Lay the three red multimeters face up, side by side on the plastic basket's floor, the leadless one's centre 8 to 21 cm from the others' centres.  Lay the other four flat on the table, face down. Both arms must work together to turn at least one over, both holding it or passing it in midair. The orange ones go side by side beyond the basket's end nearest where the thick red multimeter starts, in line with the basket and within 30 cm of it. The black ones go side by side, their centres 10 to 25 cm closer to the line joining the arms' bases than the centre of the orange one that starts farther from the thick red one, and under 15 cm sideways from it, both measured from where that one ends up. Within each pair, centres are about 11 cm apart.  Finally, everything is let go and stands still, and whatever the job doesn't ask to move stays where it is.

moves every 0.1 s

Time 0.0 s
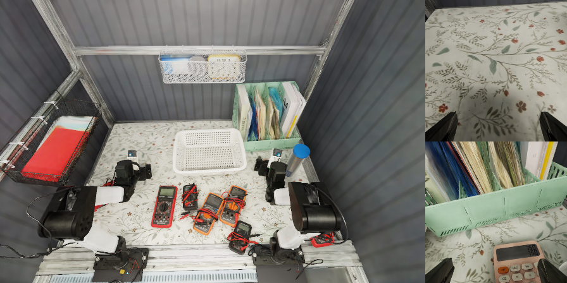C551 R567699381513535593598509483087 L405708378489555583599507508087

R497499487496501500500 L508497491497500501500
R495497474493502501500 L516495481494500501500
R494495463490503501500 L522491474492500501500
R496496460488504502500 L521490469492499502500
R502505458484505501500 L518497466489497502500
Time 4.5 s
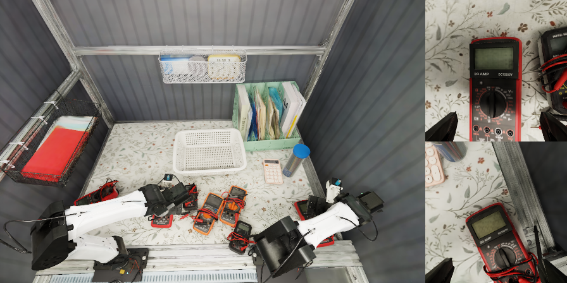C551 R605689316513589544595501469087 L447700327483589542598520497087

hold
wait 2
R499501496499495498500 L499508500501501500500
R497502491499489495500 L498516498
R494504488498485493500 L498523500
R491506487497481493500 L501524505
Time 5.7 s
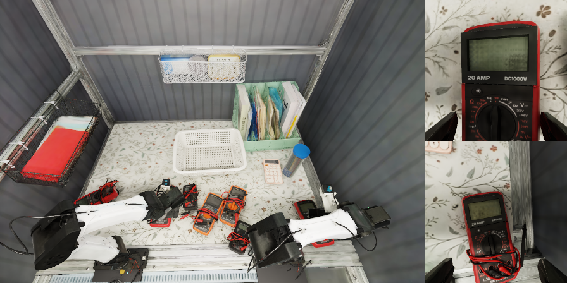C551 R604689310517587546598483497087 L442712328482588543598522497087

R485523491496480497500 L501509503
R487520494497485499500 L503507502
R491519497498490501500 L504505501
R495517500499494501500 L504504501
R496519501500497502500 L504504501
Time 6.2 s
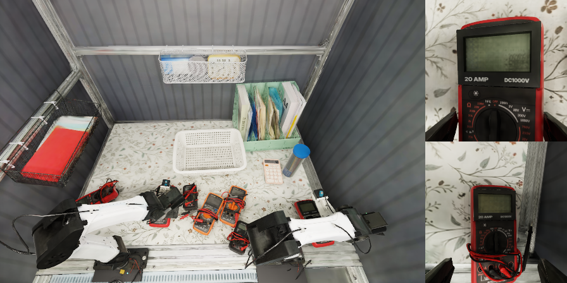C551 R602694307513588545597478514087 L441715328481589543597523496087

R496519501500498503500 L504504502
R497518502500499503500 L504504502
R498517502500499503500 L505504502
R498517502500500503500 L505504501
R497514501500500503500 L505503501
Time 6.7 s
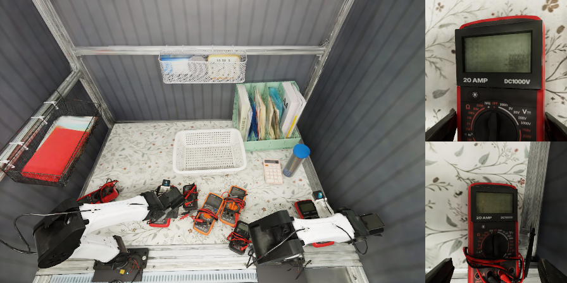C551 R603697308514588545596478515087 L441715328481588542597523496087

R495512501500500504500 L505502501
R494510501500500504500 L505502501
R493510501500500504500 L505502501
R493510501500500504500 L505502501
R493510501500500504500 L505502501
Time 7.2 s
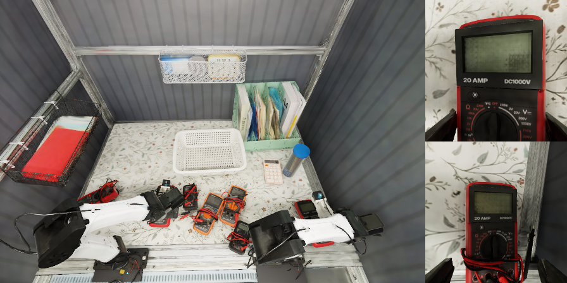C551 R603698308514588546596477515087 L441715329481588543597523496087

R494508500500500504500 L505502501
R496504500 L505502501
R498502500 L504502500
L504502500
L504502499
L504502499
L504502499
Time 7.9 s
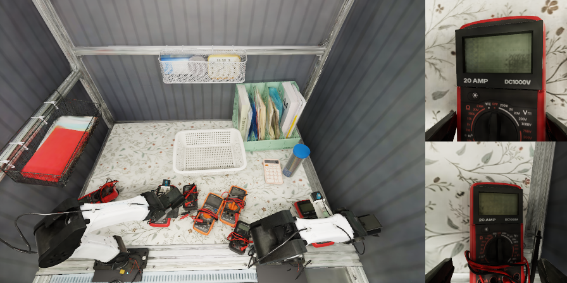C551 R602700308511588546597480515087 L441715329481588543597523496087

L504502499500501498460
L504502500500500498460
L503501500500500498460
L503501500
L503502500
L503502500
L503502500
R498503500 L506494498
R498506500499499500500 L508487496
R498508500 L500478504499501494490
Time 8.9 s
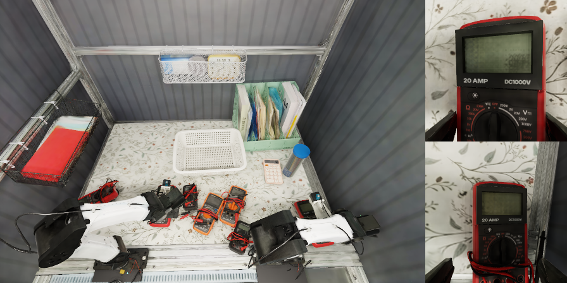C551 R601701308510589545597481515087 L442715329482588543597522496087

R501507501 L493470511499501490490
R503507502 L483466520500503487490
R505507502 L477466526502505486490
R506508502 L476470527501508487490
R506508502 L478475526501510486490
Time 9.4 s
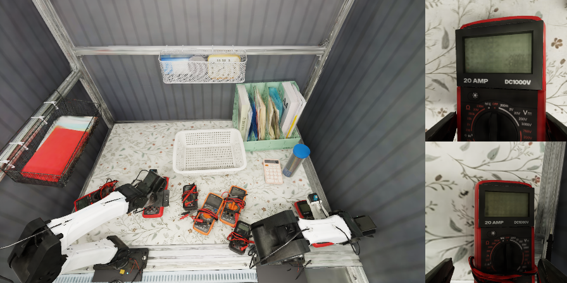C551 R600704308509589546597482516087 L432707337496592540600504500087

R506508502 L483474528501512486490
R507507502 L488469531504512484490
R508507502 L496460538506512484490
R508507503 L501455542507512484490
R508507503 L508454541507510487490
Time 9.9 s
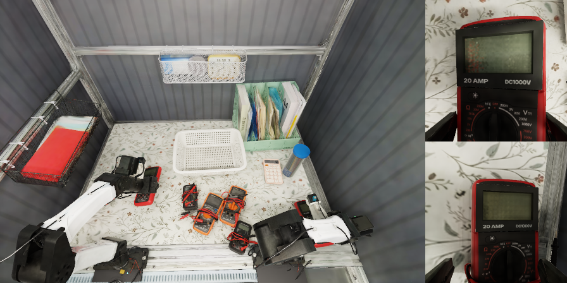C551 R601707309509588546597482516087 L424701347512592538599488496087

R509507502 L512455537506509489490
R510506502 L519455533505506492490
R511506502 L523455531505504494490
R511505502499500497500 L525456530505502496490
R510505501 L528458528504500497490
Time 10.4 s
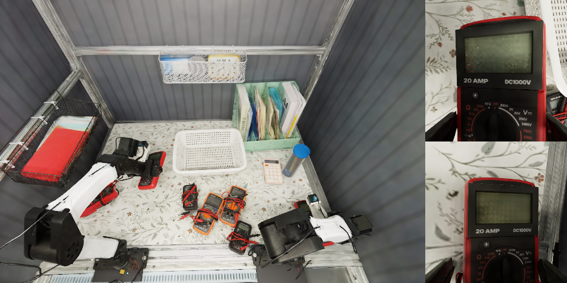C551 R603710310509588546597482516087 L430689361523589540597480489087

R509504501499500497500 L529461527504498498490
R508504501 L529463527504496500490
R506504501 L529465526505495502490
R505504501 L529465527505494503490
R505504500 L530467527506493504490
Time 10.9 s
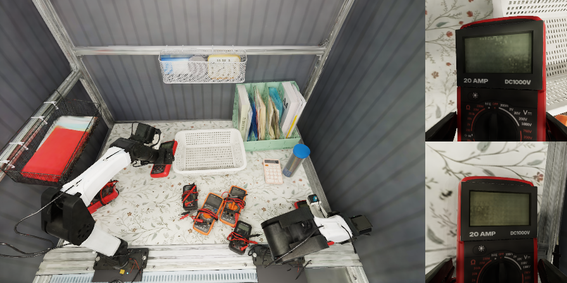C551 R604712311509588546597482516087 L443682370522589540597481488087

R505504500 L529469527506492504490
R504504500 L529473527507491506490
R503504500 L529475527507491507490
R503504499 L528479527507490508490
R502504499 L528482527507490509490
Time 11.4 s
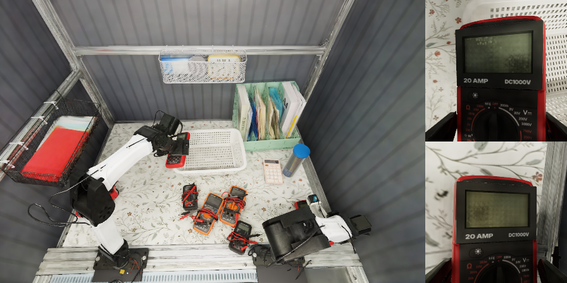C551 R605713311510588547597481516087 L459678381512589544599490492087

R502504499 L524489526506489511490
R501504499 L522496525505489513490
R501504499 L513507520503489515490
R500504499 L505514515501489516490
R500504499 L496517509499489516490
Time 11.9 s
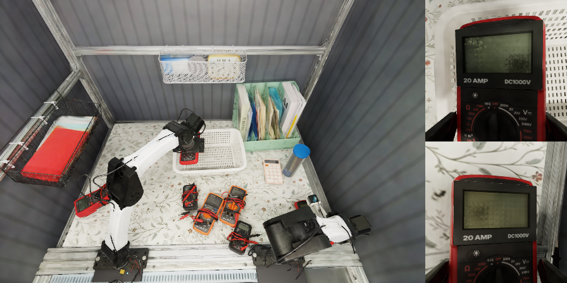C551 R605713311511588547597480516087 L471688389495590542600506499087

R500504499 L491513507500491515490
R500505499 L490506505501492512490
R500504499 L490495503503494509490
R500505499 L493490504504495506490
R499505498 L494490503505496505490
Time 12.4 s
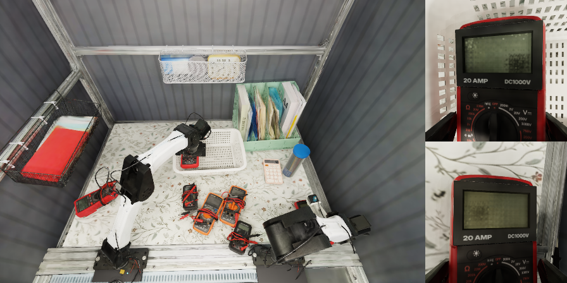C551 R605713311511588547597480516087 L470697390483591537599516504087

R499505498 L495491504505497504490
R499505498 L496493504505497504490
R499505498 L496496504505497504490
R499505498 L496499503504497505490
R498505498 L496500503504498505490
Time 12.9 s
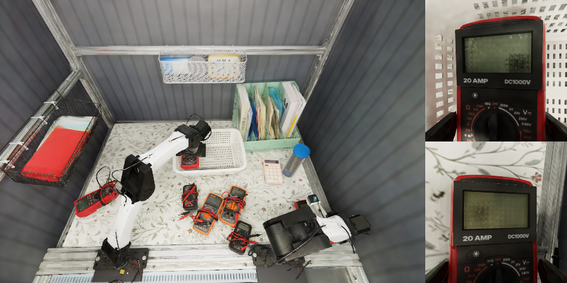C551 R605714312511588547597479516087 L469699391482591537598518505087

R498505498 L496500503504498505490
R498505497 L496495503504498504490
R499505497 L496492503505498504490
R499505497 L496489503505498504490
R499504497 L496489503505498504490
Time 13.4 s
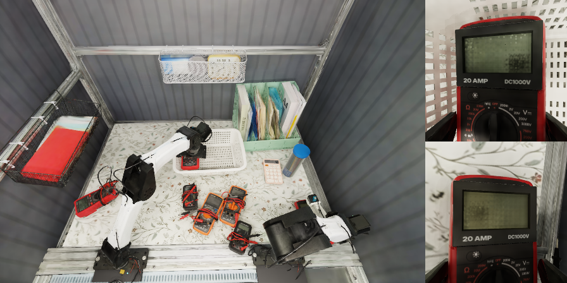C551 R605714312511587547597479516087 L470701390481591537598519505087

R498505497 L496488503505498503490
R498505497 L496488503505498503490
R499504497 L496489503504498503490
R499504497 L497490502503498502490
R499505497 L498491502
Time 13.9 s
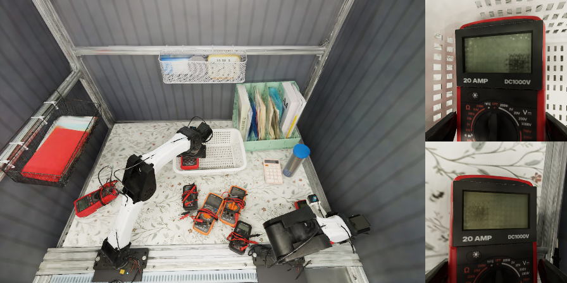C551 R605714312511587547597479516087 L469701391478589539597521507087

R499504497 L499491501
R499504497 L500493501
R499504497 L500495500
R499504497 L500498499
R499504497
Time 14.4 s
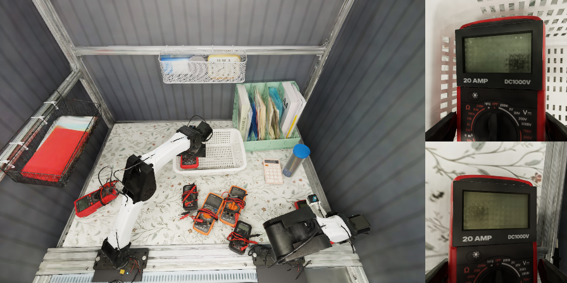C551 R605714312511587547597479516087 L468699391477589540597522508087

R499504497
R499504497
R499504497 L501498500
R499504497
R499504497 L501498500
R499504497
R499504497498500501460 L502510502500501499490
R499505497498500501460 L503519503500502499490
R499504497498500501460 L503520503
